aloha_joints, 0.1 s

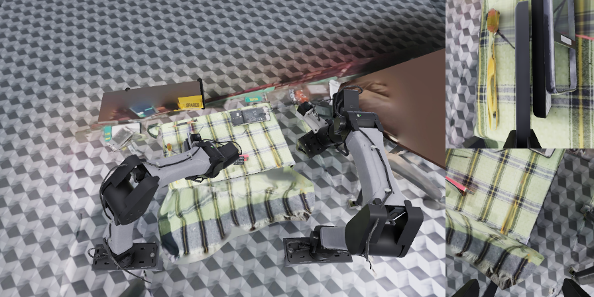R joints -5 80 72 -63 -16 -37, 305 -285 192, 33 26 -91, 57 -82 -3, 75. L joints -52 114 79 -61 -32 -64, 282 98 65, 38 41 -83, 24 -91 -34, 10. Camera -103 -17 950, 46 0 -89, -3 -100 -2
[-0.915, 1.992, 1.384, -1.068, -0.567, -1.120, 0.10, -0.093, 1.393, 1.255, -1.101, -0.285, -0.642, 0.82]

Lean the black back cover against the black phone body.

[-0.918, 2.005, 1.374, -1.082, -0.591, -1.138, 0.00, -0.093, 1.393, 1.255, -1.101, -0.285, -0.642, 0.83]
